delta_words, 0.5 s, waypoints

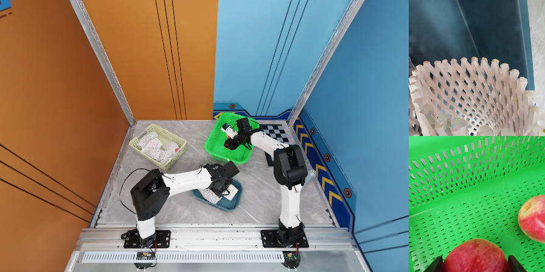R 146 805 631, -41 80 43, 70 -3 72, 59. L 96 815 355, 27 93 25, 65 -37 67, 60. Camera 879, 0 76 65, 100 0 0

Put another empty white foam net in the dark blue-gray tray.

R left 2 down 26 away 8 tipnear 3 cw 3 close 41 L left 5 down 23 away 2 tipnear 1 tipleft 2 close 41
